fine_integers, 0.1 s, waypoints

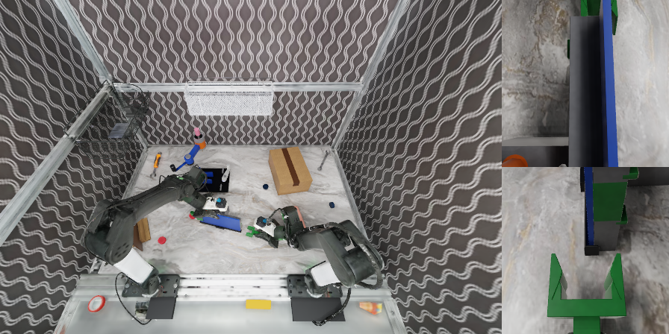R 194 -96 31, 15 83 -54, 97 -22 -6, 12. L 247 73 107, -14 -60 -79, -97 23 0, 22. Camera -105 -61 883, 62 0 -79, 0 -100 1
19369,-9565,3066,-18311,-14089,-9373,1168,24706,7300,10723,15866,-20153,5487,2194

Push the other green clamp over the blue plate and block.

20927,-8333,4606,-17996,-14183,-10414,0,24525,7846,9875,16122,-20276,4983,1074
